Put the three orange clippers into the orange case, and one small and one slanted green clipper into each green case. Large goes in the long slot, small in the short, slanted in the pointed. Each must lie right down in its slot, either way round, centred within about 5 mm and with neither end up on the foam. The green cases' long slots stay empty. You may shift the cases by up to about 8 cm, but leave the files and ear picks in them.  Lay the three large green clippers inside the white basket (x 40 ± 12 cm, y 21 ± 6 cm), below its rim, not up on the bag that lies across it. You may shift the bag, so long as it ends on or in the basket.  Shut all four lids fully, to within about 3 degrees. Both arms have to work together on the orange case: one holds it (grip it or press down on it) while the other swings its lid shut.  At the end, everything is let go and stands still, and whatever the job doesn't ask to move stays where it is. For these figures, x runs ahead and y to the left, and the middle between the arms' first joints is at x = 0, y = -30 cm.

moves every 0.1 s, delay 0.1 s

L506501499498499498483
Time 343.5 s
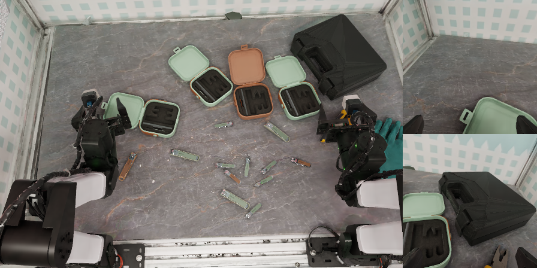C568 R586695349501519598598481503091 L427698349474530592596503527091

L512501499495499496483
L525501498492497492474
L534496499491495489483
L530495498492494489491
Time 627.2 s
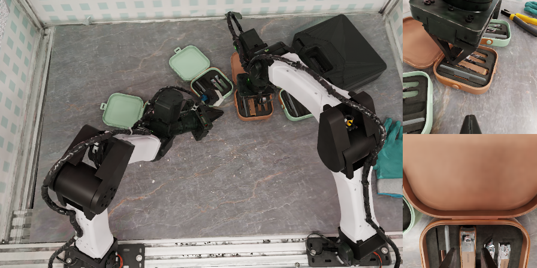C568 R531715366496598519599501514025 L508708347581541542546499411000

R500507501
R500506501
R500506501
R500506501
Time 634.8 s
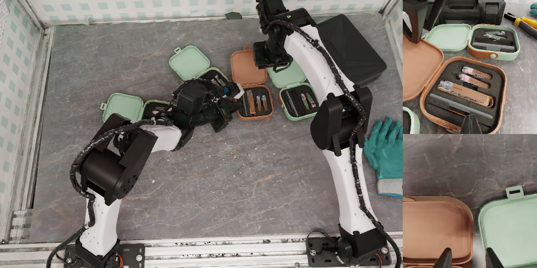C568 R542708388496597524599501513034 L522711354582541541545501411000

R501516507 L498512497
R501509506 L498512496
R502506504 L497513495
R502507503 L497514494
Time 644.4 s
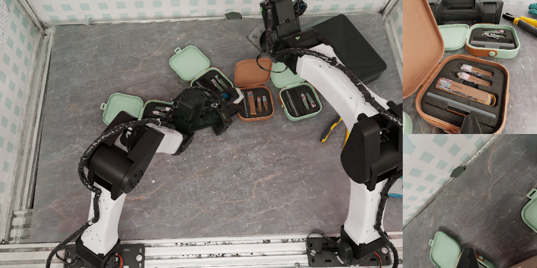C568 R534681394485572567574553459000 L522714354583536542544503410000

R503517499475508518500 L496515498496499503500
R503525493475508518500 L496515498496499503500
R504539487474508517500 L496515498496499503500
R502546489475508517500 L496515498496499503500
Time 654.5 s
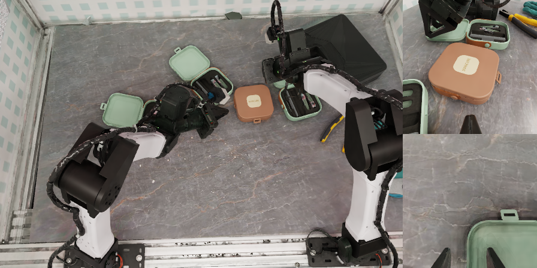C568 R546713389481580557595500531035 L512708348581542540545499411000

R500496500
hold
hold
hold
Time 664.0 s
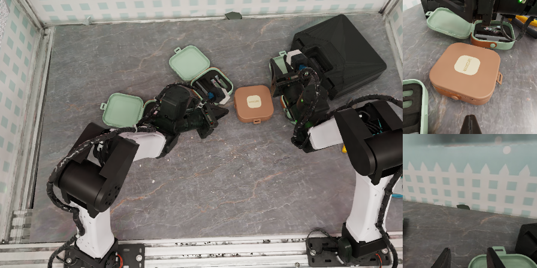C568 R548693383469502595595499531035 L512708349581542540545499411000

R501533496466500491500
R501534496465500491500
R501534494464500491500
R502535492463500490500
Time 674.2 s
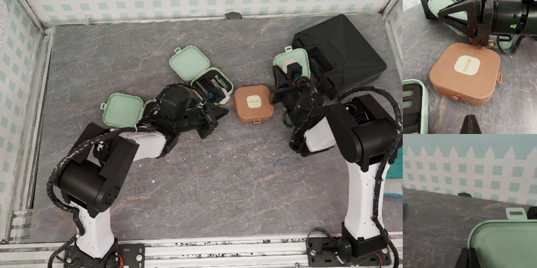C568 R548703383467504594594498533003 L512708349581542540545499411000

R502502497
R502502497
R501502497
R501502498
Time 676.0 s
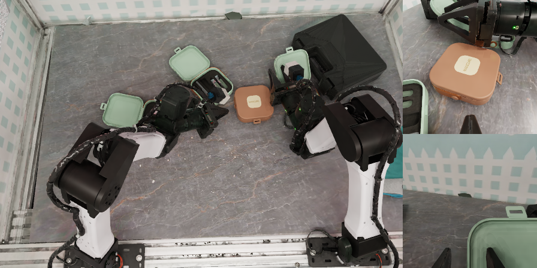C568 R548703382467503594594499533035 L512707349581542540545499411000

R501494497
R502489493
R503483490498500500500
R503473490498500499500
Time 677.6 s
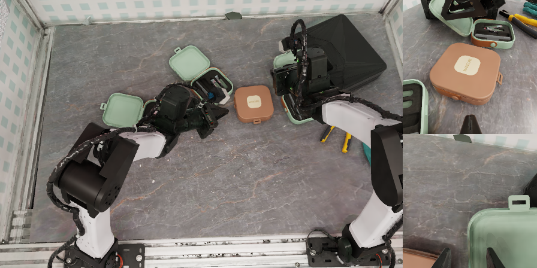C568 R549702379473562574595502533035 L512707349581542540545499411000

R503508488470499490500
R503514484468499489500
R504514482468499489500
R504510481469498489500
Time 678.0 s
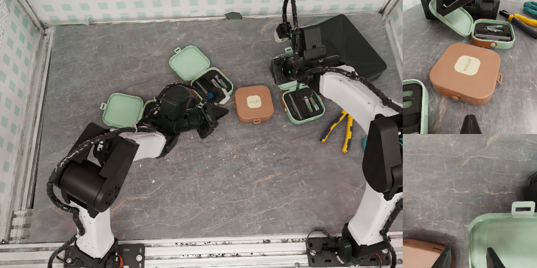C568 R548701381479582553595503532035 L512707349581542540545499411000

R505507481475498490500
R505505480479498492500
R504503481486498493500
R503499487491498495500
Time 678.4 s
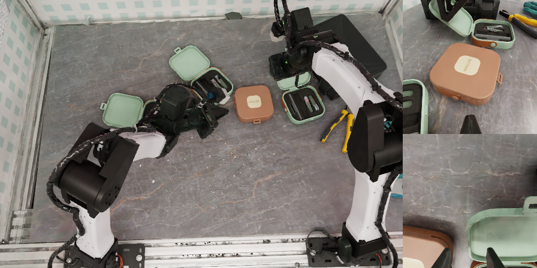C568 R549703379485593535595504532035 L512707349581542540545499411000

R502497491496498496500
R501494496499498497500
R499494499
R499494500
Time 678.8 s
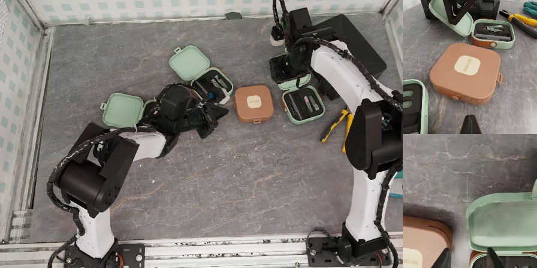C568 R550705376488595527595503532035 L512707349581542540545499411000

R500493501
R500494502
R499496501
R499497501
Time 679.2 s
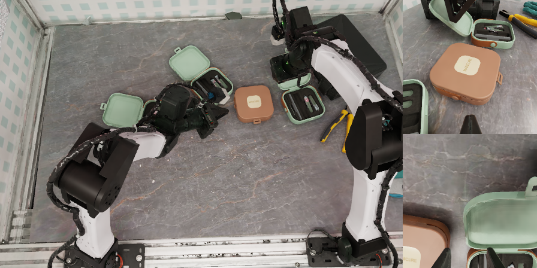C568 R551704376489596527595502533035 L512707349581542540545499411000

R498498500
R498498500
R498498500
R498498500
R499499500
R499499500
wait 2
R499503503
R498508506
R498508506
R497511508
R497515508
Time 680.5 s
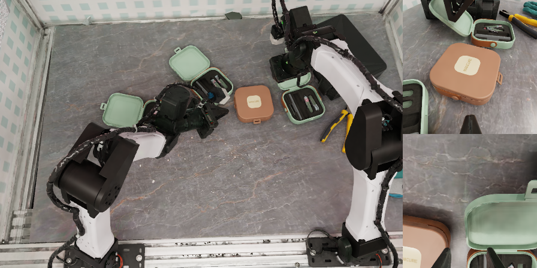C568 R550704376489595528594501533035 L512707349581542540545499411000

R497517509
R497515507
R497513507
R497512508
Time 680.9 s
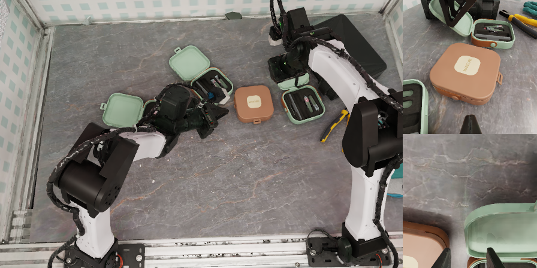C568 R550706377489596528594501533035 L512707349581542540545499411000

R497513509
R498514509
R498513507
R499510505
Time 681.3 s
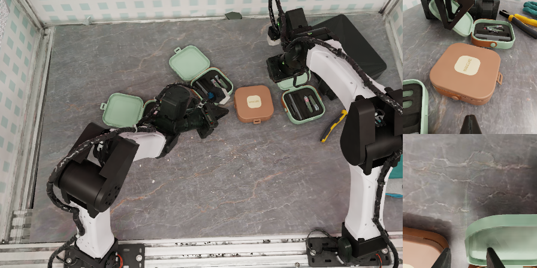C568 R549708379489595528594501533035 L512707349581542540545499411000

R499508504
R499507504
R499507504
R499507504
R499507503
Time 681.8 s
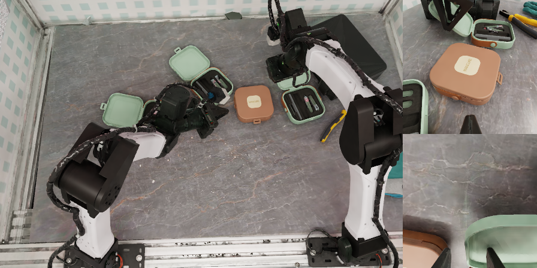C568 R549709379489595528594501533035 L512707349581542540545499411000

R499506502
R500503501
hold
hold
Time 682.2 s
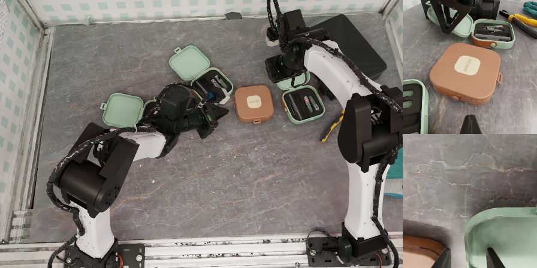C568 R549710380489595528594501533035 L512707349581542540545499411000

hold
R500500499499500500466
R500500499499500500466
R500500499499500500487
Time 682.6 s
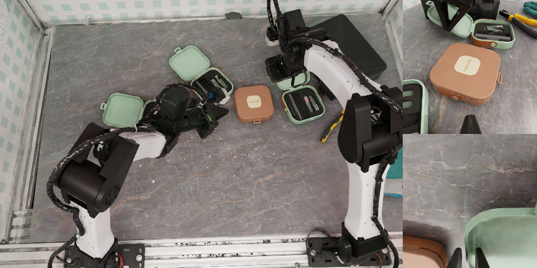C568 R549710380489595528594501533008 L512707349581542540545499411000

hold
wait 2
R501498497504500501499
R501495495509500503499
R502493493516500505499
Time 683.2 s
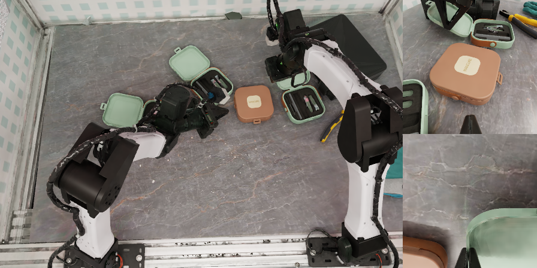C568 R549710380489595529594501533002 L512707349581542540545499411000

R503491492521500506499
R502490494524500507499
R502488497526500508499
R502488499526500508499
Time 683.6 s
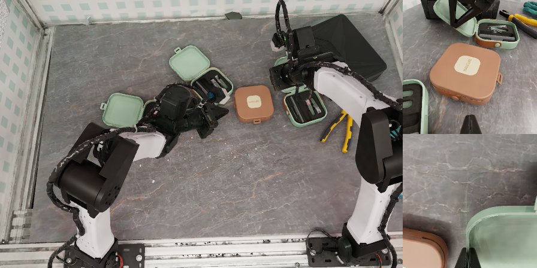C568 R550708377483587547594500533002 L512707349581542540545499411000

R502489498527500508499
R502490497527500509499
R502491496527500509499
R502492495527500509499
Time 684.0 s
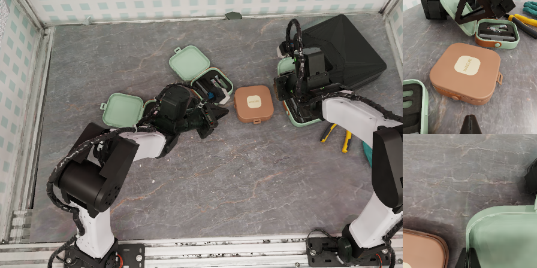C568 R550706375478573565594499534002 L512707349581542540545499411000

R502492493527499509499
R503493491526499509499
R504494489525499509499
R503496491518499507499
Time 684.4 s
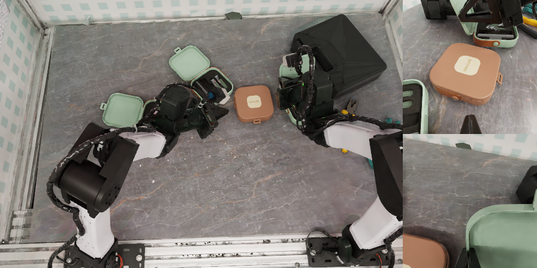C568 R551703373472548583594498533002 L512707349581542540545499411000

R503498492516499507499
R503499491516499507499
R505499489516500506499
R505500488516500506499
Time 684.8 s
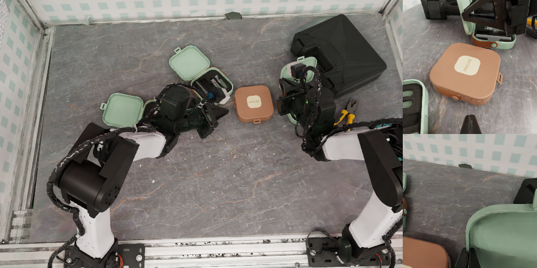C568 R551702371469533589594498534002 L512707349581542540545499411000

R506501488515500506499
R505501489511500504499
R505502490506500503499
R505502492
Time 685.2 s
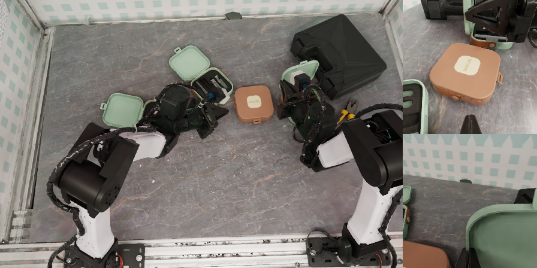C568 R551702370467516593594498533002 L512707349581542540545499411000

R504503493
R504503493
R504503493
R504503494
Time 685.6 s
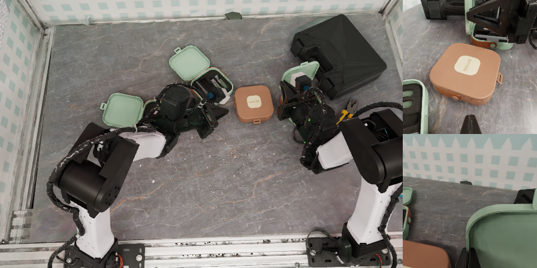C568 R551702369467514593594498533002 L512707349581542540545499411000

R503503497
R503503498
R502503499
R502503500
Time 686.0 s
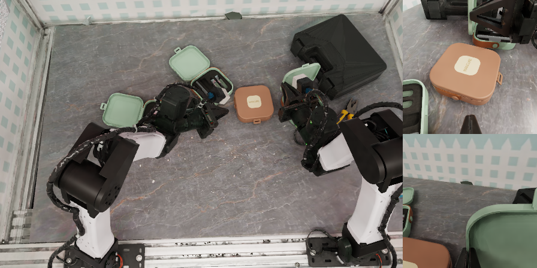C568 R552702368467513593594499534002 L512707349581542540545499411000

R501503500
R501503500
R501503500
R501503500
R501503500
R500503500
R500503500
R500503500
R500503500
R500502500499500499517
R500502500499500499517
R500501500499500500512
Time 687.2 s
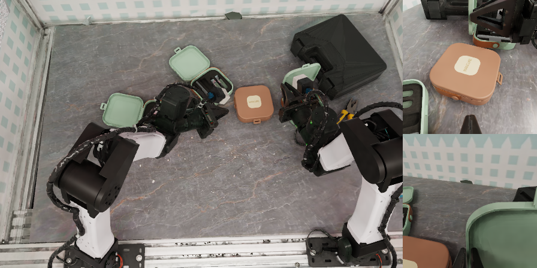C568 R552703367467515593594499534012 L512707349581542540545499411000

R499491501503499501500
R501486496505499501500
R503485490505499501500
R504479485503496495500
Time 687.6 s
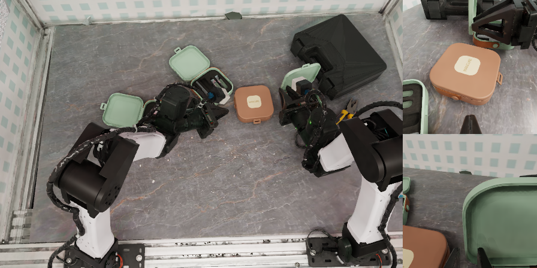C568 R553707366467520592594500533018 L512707349581542540545499411000

R503468484503491490500
R500449492502487486500
R497446496498485482500
R496452498493483479491
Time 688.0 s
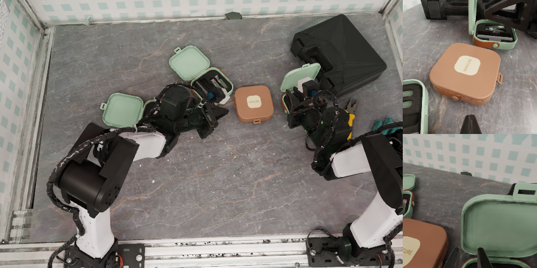C568 R556697362464522591592491538018 L512707349581542540545499411000

R497460499489482477491
R500479497485482476487
R502494495483482476493
R500506497483481476500
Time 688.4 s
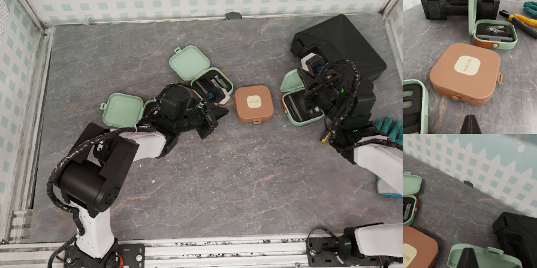C568 R557681365459530586584475549000 L512707349581542540545499411000

R499508501485481476500
R495506508487481477500
R493507512488481477500
R492505512488481478500
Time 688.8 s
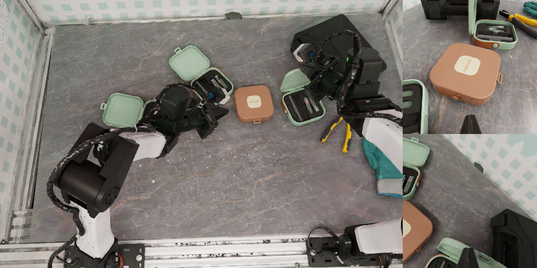C568 R558681368456552574568465565000 L512707349581542540545499411000

R491503512489481478500
R490501511490482478500
R490502511490482477500
R488502510489482477500
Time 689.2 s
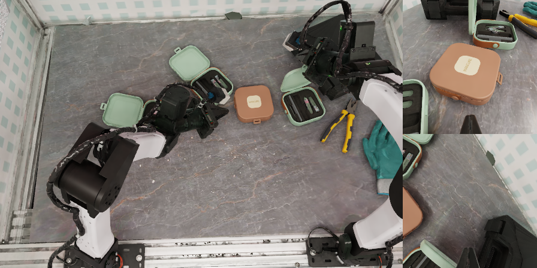C568 R557683377459569560545459579000 L512707349581542540545499411000

R489503510489483477500
R491503507489483477500
R493504504488483476500
R495510498488483476500
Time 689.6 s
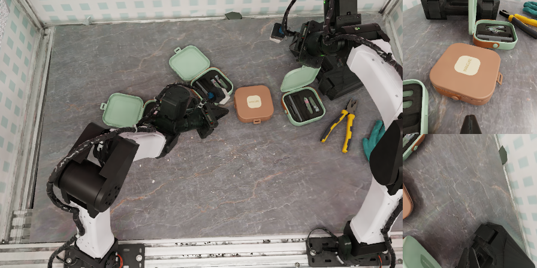C568 R554683383466580549526457587000 L512707349581542540545499411000

R497517493487483476500
R499531486487484476500
R500539486487484476500
R500537487490487481500
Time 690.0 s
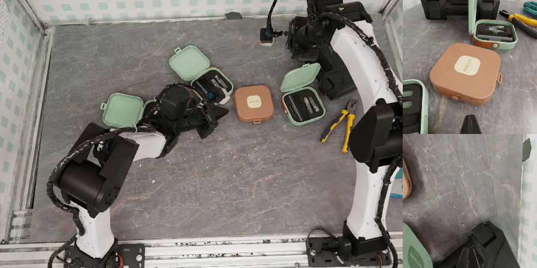C568 R553687386479590538503462592000 L512707349581542540545499411000

R499528492494490487500
R501509488498494493500
R503497482500496496500
R503489476501497498500
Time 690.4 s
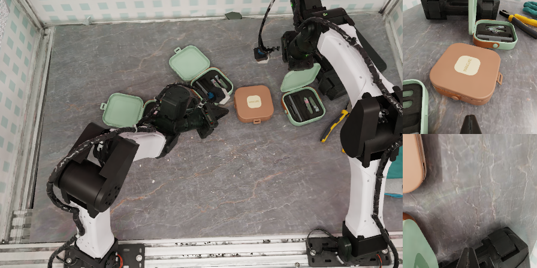C568 R554699383490596527488472595000 L512707349581542540545499411000

R502475476504498500500
R504474473505498501500
R505475471505499501500
R506481467505499501500
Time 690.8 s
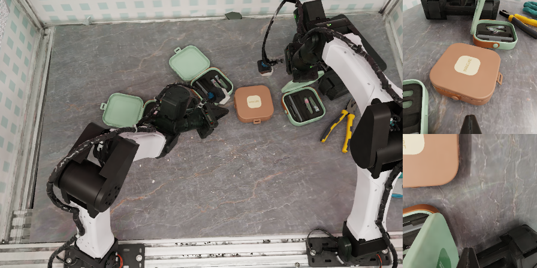C568 R557700373492597524486475596000 L512707349581542540545499411000

R506486466505499501500
R507495466505499501500
R508500469505499501500
R507507474505499501500
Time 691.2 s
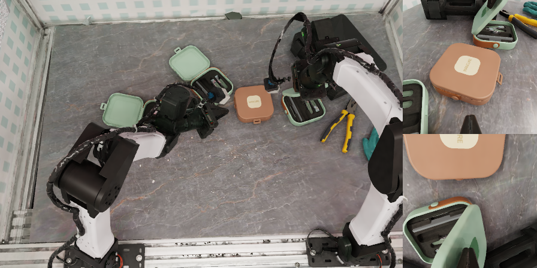C568 R561701360492597523486476596000 L512707349581542540545499411000

R507511479505499501500
R503505489506499501500
R501505495506499502500
R500504499507499502500
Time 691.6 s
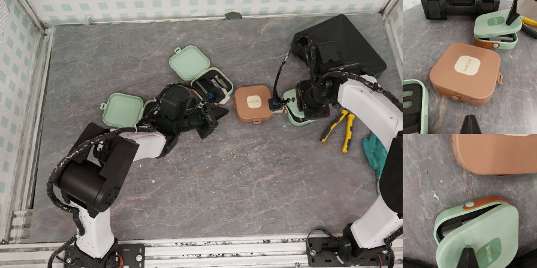C568 R564708351492597522485477596000 L512707349581542540545499411000

R500505498506499502500
R500504499505499502500
R498501502505499502500
R498499503505499502500
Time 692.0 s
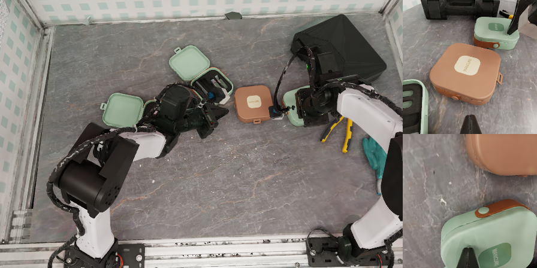C568 R565713349492597524485475596000 L512707349581542540545499411000

R498500501504499502500
R498503500
R498506499
R498509498
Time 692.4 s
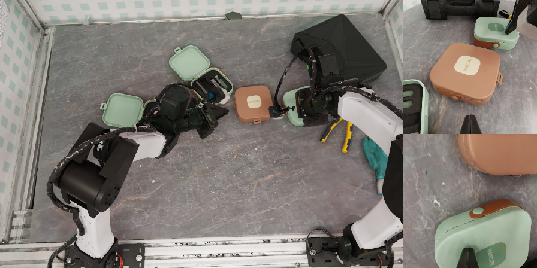C568 R564713350491596528485471595000 L512707349581542540545499411000

R498511496
R499511494
R499511492497499500500
R499511491496499500500
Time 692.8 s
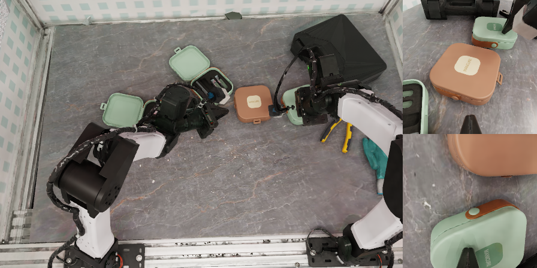C568 R564713352491594531486468593000 L512707349581542540545499411000

R500511490495499500500
R500511490495499500500
R500511490495499500500
R500511490495499500500
R500511490495500500500
R500511490495500500500
R500511490495500500500
R500511490495499500500
R500511490495499500500
R500511490495500500500
R500511490495500500500 L498497502499496500514
R500511490495500500500 L497493504497492500511
R500511490495499500500 L492488510495485501520
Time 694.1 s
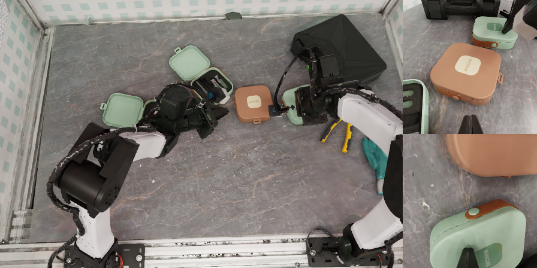C568 R564713352491594532485467593000 L512707349581542541545499411002

R500511490495499500500 L487483515493479501511
R500511490495500500500 L483486519492475501518
R500511490495500500500 L480493522490473502512
R500511490495500500500 L478499524489472502507
